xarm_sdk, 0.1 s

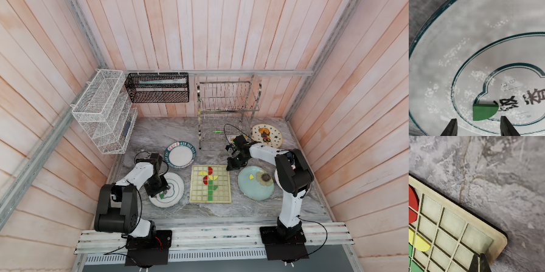R 335 -92 19, -2 45 -89, 31 -84 -44, 2. L 198 280 33, -14 -4 -99, 51 -86 -4, 39. Camera -107 68 892, 62 -3 -78, -3 -100 1
right.set_servo_cartesian([335.3, -92.3, 19.1, -153.9, -7.3, 16.6])
right.set_gripper_position(16)
left.set_servo_cartesian([198.1, 280.4, 32.9, -177.8, 8.2, 30.7])
left.set_gripper_position(357)

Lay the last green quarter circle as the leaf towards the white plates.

right.set_servo_cartesian([325.6, -107.0, -3.4, -158.4, -3.3, 16.5])
right.set_gripper_position(10)
left.set_servo_cartesian([200.9, 278.7, 30.8, -179.4, 8.3, 30.5])
left.set_gripper_position(364)
